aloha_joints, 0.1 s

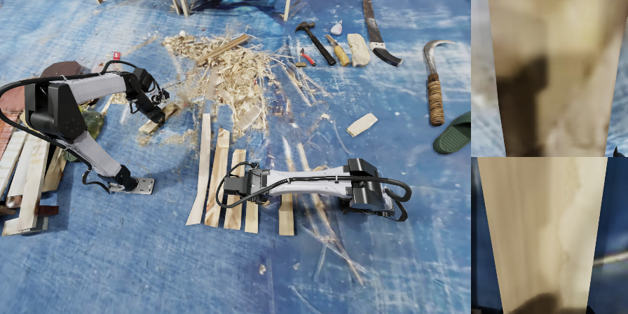R joints 90 134 108 -64 0 89, 1 -41 13, -1 -1 -100, 2 -100 1, 45. L joints -8 108 70 -53 0 25, 328 445 31, 1 1 -100, -54 -84 -1, 74. Camera -80 -6 716, 32 7 -94, 9 -100 -4
[-0.141, 1.879, 1.227, -0.924, 0.002, 0.435, 0.81, 1.567, 2.335, 1.877, -1.125, 0.004, 1.551, 0.49]

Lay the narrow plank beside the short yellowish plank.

[-0.140, 1.881, 1.223, -0.921, 0.007, 0.437, 0.36, 1.554, 2.336, 1.870, -1.120, 0.012, 1.559, 0.00]
